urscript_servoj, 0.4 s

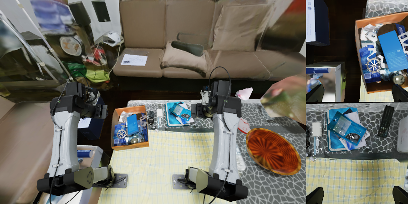R joints -13 75 96 -82 -6 -11, 274 -276 316, 49 -1 -87, -1 -100 1, 92. L joints 13 76 96 -83 5 12, 274 274 309, 46 1 -89, -1 -100 -1, 92. Camera -89 -45 838, 64 4 -77, 2 -100 -3
servoj([-0.2295, 1.3173, 1.6819, -1.4337, -0.1003, -0.1927]) # right
rq_move(0) # right
servoj([0.2192, 1.3268, 1.6698, -1.4405, 0.0909, 0.2054]) # left
rq_move(0) # left

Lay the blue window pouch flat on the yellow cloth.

servoj([-0.1950, 1.3932, 1.6177, -1.3354, -0.1134, -0.3496]) # right
